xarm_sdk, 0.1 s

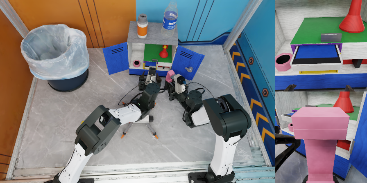R 462 -167 82, 88 46 -8, 46 -89 0, 26. L 496 -73 106, 98 -14 -17, -15 -99 -4, 62. Camera 2 18 860, 47 -3 -88, -5 -100 0
right.set_servo_cartesian([462.4, -167.4, 82.0, 180.0, -85.1, 27.7])
right.set_gripper_position(236)
left.set_servo_cartesian([496.0, -72.8, 105.8, -166.8, -79.9, -21.6])
left.set_gripper_position(563)

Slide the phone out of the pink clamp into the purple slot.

right.set_servo_cartesian([461.4, -171.2, 62.6, 186.0, -81.1, 20.7])
right.set_gripper_position(142)
left.set_servo_cartesian([489.8, -68.1, 129.0, -175.6, -82.3, -11.9])
left.set_gripper_position(163)
